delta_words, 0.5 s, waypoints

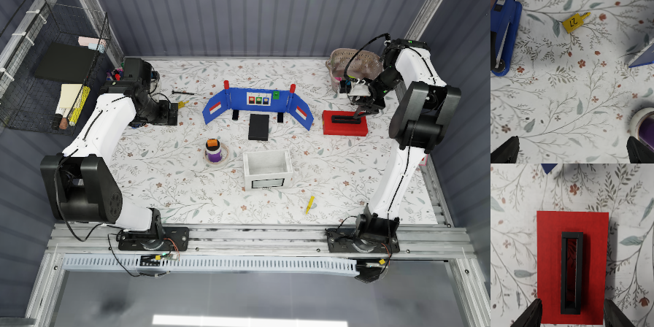R 360 748 607, -34 94 3, 5 -1 100, 50. L -268 688 528, 1 91 42, 100 0 -4, 90. Camera 840, -1 88 47, 100 1 0

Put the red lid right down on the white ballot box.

R left 13 down 51 tipnear 1 cw 1 close 1 L right 0 open 1
